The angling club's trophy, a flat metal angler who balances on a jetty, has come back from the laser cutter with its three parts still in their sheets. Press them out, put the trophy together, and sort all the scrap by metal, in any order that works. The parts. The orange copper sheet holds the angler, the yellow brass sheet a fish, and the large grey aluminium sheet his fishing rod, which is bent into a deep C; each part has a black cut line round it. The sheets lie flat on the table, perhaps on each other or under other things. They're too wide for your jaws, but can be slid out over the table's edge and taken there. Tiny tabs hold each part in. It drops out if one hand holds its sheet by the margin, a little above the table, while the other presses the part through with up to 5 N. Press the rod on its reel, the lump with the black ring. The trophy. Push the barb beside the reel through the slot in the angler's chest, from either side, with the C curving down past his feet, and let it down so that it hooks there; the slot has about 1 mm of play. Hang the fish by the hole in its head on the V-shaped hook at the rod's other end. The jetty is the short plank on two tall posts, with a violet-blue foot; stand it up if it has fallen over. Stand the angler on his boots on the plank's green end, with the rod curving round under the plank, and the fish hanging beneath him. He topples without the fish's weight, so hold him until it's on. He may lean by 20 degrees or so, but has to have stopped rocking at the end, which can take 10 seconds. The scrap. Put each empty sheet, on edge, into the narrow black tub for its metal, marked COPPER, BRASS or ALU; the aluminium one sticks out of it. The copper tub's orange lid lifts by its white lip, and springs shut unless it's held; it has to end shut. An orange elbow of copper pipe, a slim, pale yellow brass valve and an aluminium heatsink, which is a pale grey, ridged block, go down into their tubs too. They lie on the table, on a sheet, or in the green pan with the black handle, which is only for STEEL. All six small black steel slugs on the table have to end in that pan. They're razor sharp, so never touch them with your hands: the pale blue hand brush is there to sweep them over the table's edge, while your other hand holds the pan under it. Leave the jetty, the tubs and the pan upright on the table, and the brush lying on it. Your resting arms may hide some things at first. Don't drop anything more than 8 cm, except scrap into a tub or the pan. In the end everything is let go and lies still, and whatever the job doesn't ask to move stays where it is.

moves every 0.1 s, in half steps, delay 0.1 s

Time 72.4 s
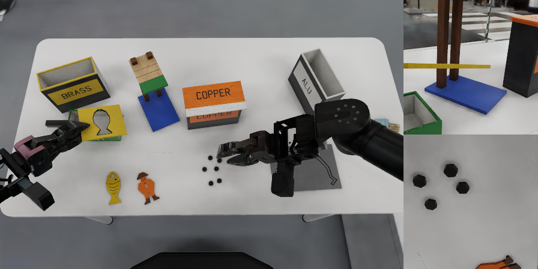C568 R522706314432574501427433508045e613615264 L430682333562538569487591461004e378609221

R622488536526458475500 L465394577455484462496
R618488534521458475500 L450406568453484463496
R621490534519460473500 L441418563451484463496
R618488537515460471500 L433448551450482469496
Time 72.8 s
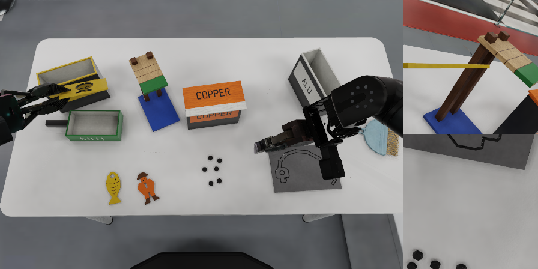C568 R549705320448585495419449471045e613606268 L422664346565547560516569429004e380611228

R618488531510460468500 L434466545453482472496
R616486533507460465500 L449484530463488481496
R616486533506460464500e484470521 L466486521476490487496
R618486534502458462500e478474524 L484494509488496492496
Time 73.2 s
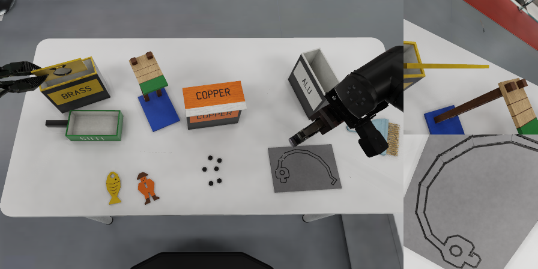C568 R576704327473596490422472444045e610598273 L410659354567553551534539414004e383614237

R615486531501456460500 L495496504
R615484534498452457500
R618482534494450455500
R606482533491448455500
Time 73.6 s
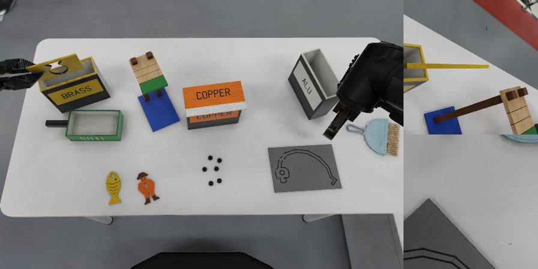C568 R602702334508599486441493420045e605593277 L408658355568553550536536414004e384614239

R598482530488450458500
R569486523490462469500
R550488516495474478500
R522492508497488490500
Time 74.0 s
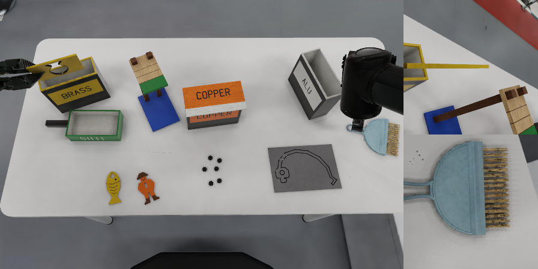C568 R620699340538592487469500405045e600591281 L408658354568553550536536414004e384614239

R500496503
R493498504
R493500501
R494500500
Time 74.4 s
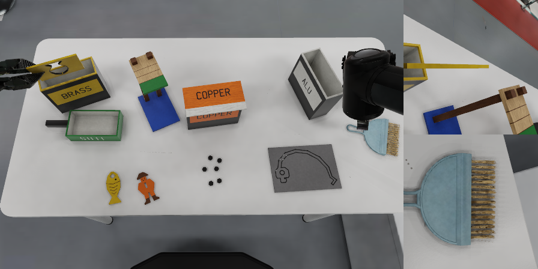C568 R623698340541590488472500404045e599591282 L408658354568553550535536414004e384614239

R494500500
R494500500
R494500500
R496500501
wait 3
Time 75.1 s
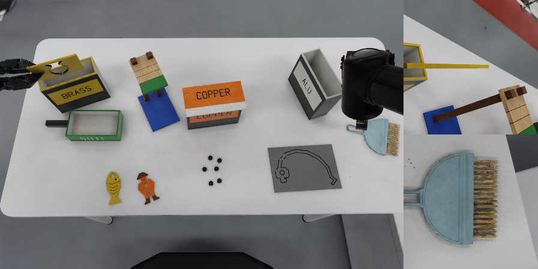C568 R622698341541591488472500404045e599592282 L408658354568553550535536414004e384615240

hold
R509516498 L493518504
R516534494 L482536507
R521544490 L480560514
R520544493 L482568523
R517538496 L488562523
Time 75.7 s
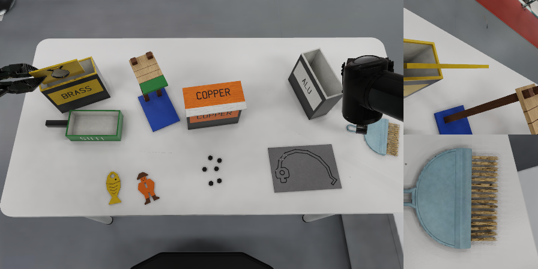C568 R625705340541591488472499404045e598596281 L406667356569553550535536413004e389619245

R515534496 L488550523
R510528497 L489524515498496501514
R510526497 L495506507498496501514e503500503
R507514499502500499463 L494500500501498502512
